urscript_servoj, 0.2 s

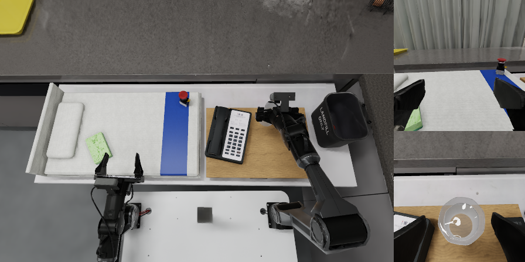R joints 8 75 -49 -15 24 21, 363 -267 170, 69 -2 -72, -2 -100 1, 94. L joints -3 -2 4 -2 1 3, 190 280 192, 100 -4 3, -3 -100 -4, 99. Camera 13 -9 933, 34 3 -94, -1 -100 -4
servoj([0.1336, 1.3056, -0.8565, -0.2627, 0.4181, 0.3616]) # right
rq_move(11) # right
servoj([-0.0500, -0.0263, 0.0685, -0.0415, 0.0245, 0.0450]) # left
rq_move(0) # left

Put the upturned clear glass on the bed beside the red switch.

servoj([0.1278, 1.3486, -0.8086, -0.3272, 0.3266, 0.4314]) # right
rq_move(8) # right
